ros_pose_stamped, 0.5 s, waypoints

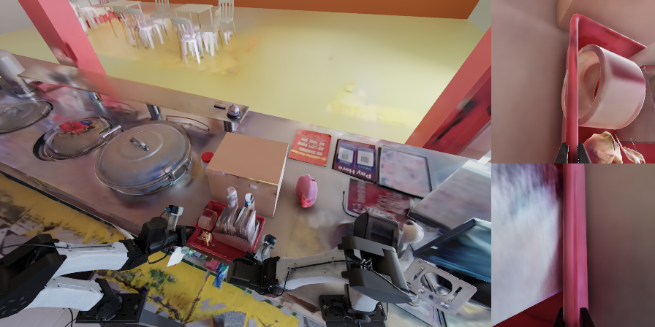R 148 -69 44, 61 20 -76, -33 -81 -48, 12. L 255 164 53, 59 -57 -57, -32 -82 48, 8. Camera -108 -70 836, 68 2 -74, 0 -100 -2
right_pose: {position: {x: 0.1475, y: -0.0689, z: 0.0437}, orientation: {x: -0.907, y: 0.243, z: -0.288, w: 0.188}}
right_gripper: {position: 0.0120}
left_pose: {position: {x: 0.2553, y: 0.1637, z: 0.0533}, orientation: {x: 0.885, y: -0.063, z: 0.355, w: 0.294}}
left_gripper: {position: 0.0075}

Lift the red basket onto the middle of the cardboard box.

right_pose: {position: {x: 0.1396, y: -0.0787, z: 0.0451}, orientation: {x: -0.912, y: 0.244, z: -0.280, w: 0.175}}
right_gripper: {position: 0.0068}
left_pose: {position: {x: 0.2508, y: 0.1548, z: 0.0534}, orientation: {x: 0.887, y: -0.068, z: 0.338, w: 0.308}}
left_gripper: {position: 0.0050}
